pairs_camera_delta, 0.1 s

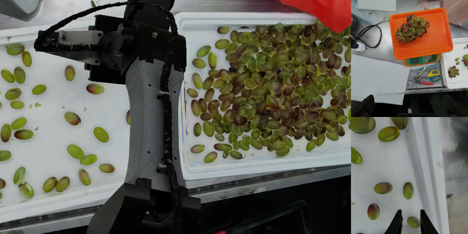R -136 -110 1018, -48 -10 87, 11 -99 -6, 26. L -534 104 504, -35 -49 80, 93 -5 37, 93. Camera 1054, 39 2 -92

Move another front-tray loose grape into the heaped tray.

R: position x=-16 y=+2 z=+5 rotation rx=+0.6 ry=-1.4 rz=-2.0 | L: position x=+0 y=+0 z=+0
